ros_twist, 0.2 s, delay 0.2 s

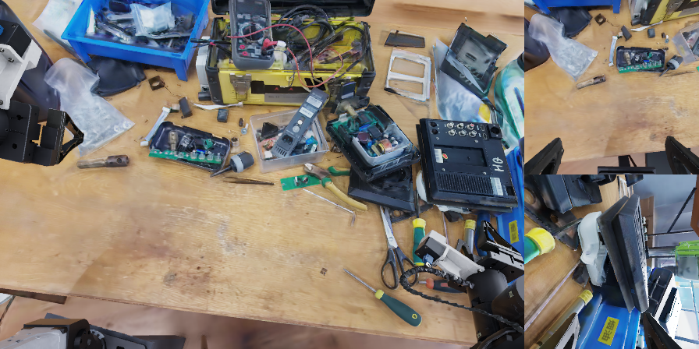R 345 -314 86, 93 -2 -37, 36 -20 91, 59. L 271 358 303, 48 2 -88, 2 -100 -1, 93. Camera 99 16 701, 41 10 -91, 24 -97 0

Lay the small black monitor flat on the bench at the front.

right_twist: {linear: {x: 0.014, y: 0.007, z: -0.013}, angular: {x: -0.16, y: -0.12, z: 0.15}}
right_gripper: {position: 0.058}
left_twist: {linear: {x: 0.000, y: 0.000, z: 0.000}, angular: {x: 0.00, y: 0.00, z: 0.00}}
left_gripper: {position: 0.093}
